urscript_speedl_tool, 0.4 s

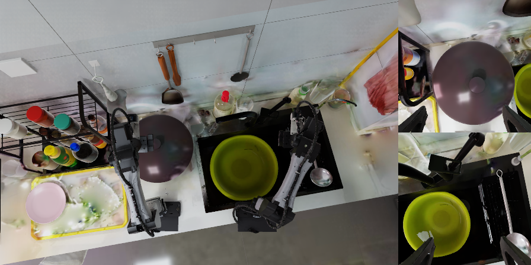R 354 1167 298, 1 91 42, 100 -1 -2, 81. L -264 1111 279, 1 87 50, 100 -1 0, 93. Camera 1423, -2 97 26, 100 2 0

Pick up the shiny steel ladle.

speedl(in_tool([-0.031, 0.088, 0.072, 0.07, -0.02, -0.06]), a=5) # right
rq_move(55) # right
speedl(in_tool([0.000, 0.000, 0.000, 0.00, 0.00, 0.00]), a=5) # left
rq_move(0) # left
